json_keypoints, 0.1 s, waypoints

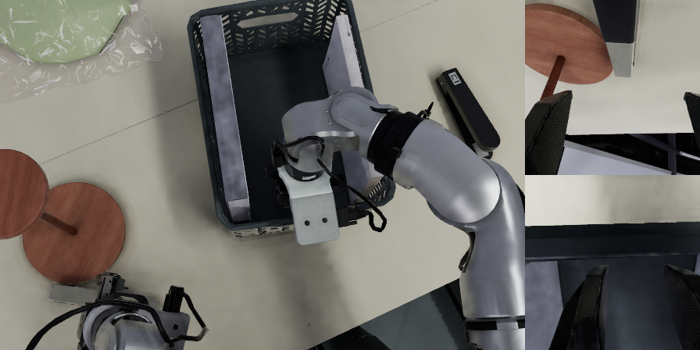R 285 -77 76, -21 5 -98, 24 97 0, 35. L 252 212 103, 37 32 -87, -81 58 -13, 69. Camera 151 37 833, 24 -10 -97, -39 -92 0
{"right": {"points": [309.5, -82.4, 193.0, 278.2, -103.5, 75.8, 291.2, -49.8, 75.7]}, "left": {"points": [207.6, 174.0, 208.3, 216.0, 237.6, 97.6, 287.7, 186.2, 109.2]}}

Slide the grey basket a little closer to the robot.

{"right": {"points": [302.0, -79.5, 193.2, 270.9, -102.1, 76.1, 283.9, -47.5, 75.6]}, "left": {"points": [207.4, 174.3, 208.9, 216.1, 237.6, 97.9, 287.6, 185.2, 109.6]}}
